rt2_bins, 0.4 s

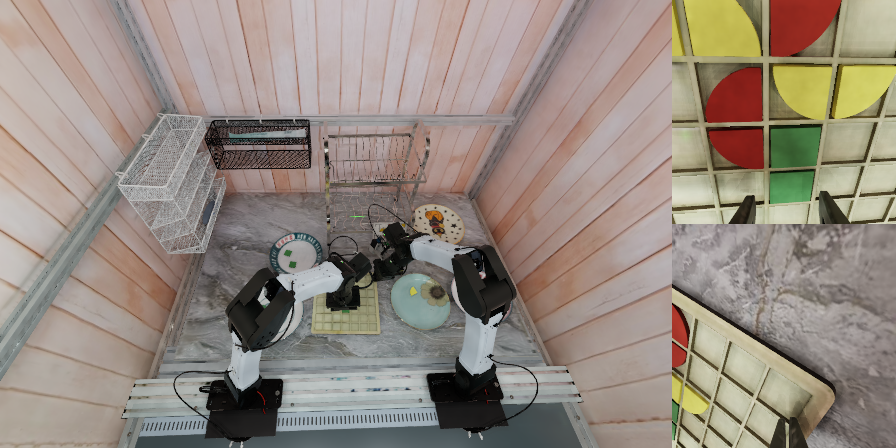R 335 -92 19, -2 46 -89, 31 -84 -44, 2. L 232 20 24, -1 -11 -99, -1 -99 11, 35. Camera -107 68 892, 62 -3 -78, -3 -100 1

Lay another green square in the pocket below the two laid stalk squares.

0 128 128 128 128 128 128 252 145 144 159 130 126 118 162
